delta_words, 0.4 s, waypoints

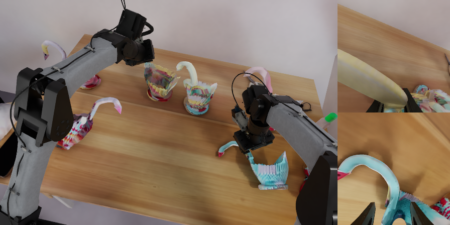R 336 636 317, 24 97 3, 91 -23 34, 51. L -22 546 625, 36 69 63, 90 -42 -5, 27. Camera 715, 8 82 57, 99 -10 0

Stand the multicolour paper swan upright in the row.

R right 0 open 1 L left 3 down 45 away 6 tipnear 2 ccw 1 tipleft 2 close 1
